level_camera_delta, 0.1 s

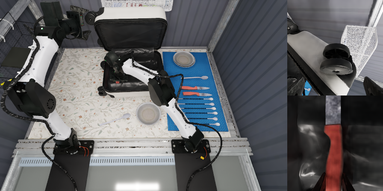R -156 775 584, -23 93 30, 97 22 9, 25. L -267 445 687, 40 33 85, 10 -94 32, 93. Camera 827, 1 86 52, 100 -1 0

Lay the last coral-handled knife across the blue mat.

R497472495502500503475 L500500500500500500501
